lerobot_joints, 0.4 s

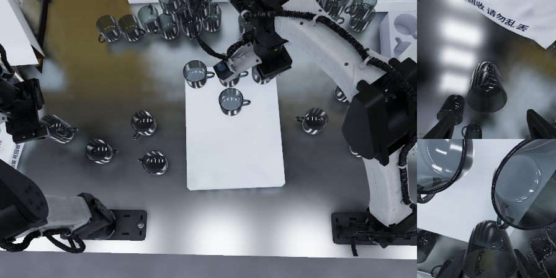R joints 36 126 115 -79 0 -79, 348 -60 102, 0 0 -100, 91 42 0, 52. L joints 29 87 67 -70 0 -77, 224 434 112, 0 -1 -100, 96 29 0, 82. Camera -15 8 851, 25 7 -96, 2 -100 -7
{"right_j1.pos": 35.8, "right_j2.pos": 126.3, "right_j3.pos": 115.2, "right_j4.pos": -78.9, "right_j5.pos": 0.1, "right_j6.pos": -79.3, "right_grip.pos": 56, "left_j1.pos": 29.4, "left_j2.pos": 87.2, "left_j3.pos": 67.1, "left_j4.pos": -70.1, "left_j5.pos": 0.4, "left_j6.pos": -77.4, "left_grip.pos": 87}

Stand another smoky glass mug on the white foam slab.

{"right_j1.pos": 35.8, "right_j2.pos": 126.3, "right_j3.pos": 115.2, "right_j4.pos": -78.9, "right_j5.pos": 0.1, "right_j6.pos": -79.2, "right_grip.pos": 46, "left_j1.pos": 29.4, "left_j2.pos": 87.0, "left_j3.pos": 67.1, "left_j4.pos": -70.0, "left_j5.pos": 0.4, "left_j6.pos": -77.4, "left_grip.pos": 87}
